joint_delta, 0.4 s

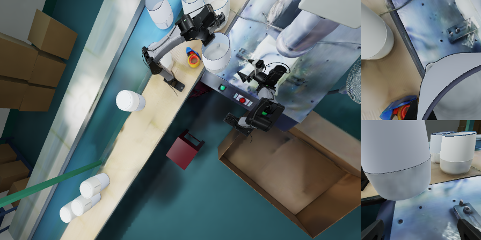R joints 7 96 39 25 -72 -25, 315 -104 130, 14 98 -15, 98 -16 -11, 92. L joints -29 87 92 -66 -5 0, 331 149 234, 46 -14 -88, -44 -89 -8, 9. Camera -38 -136 982, -19 21 -96, 54 -79 -28

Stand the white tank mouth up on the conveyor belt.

L533466528468498501491
